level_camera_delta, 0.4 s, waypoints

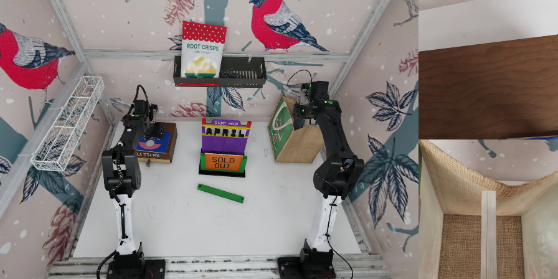R 430 682 722, 9 73 67, 99 -11 0, 8. L -248 809 703, 9 84 53, 98 1 -18, 80. Camera 919, 2 78 63, 100 -2 0

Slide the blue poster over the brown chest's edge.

R497513502498500497492 L501513487487502501501
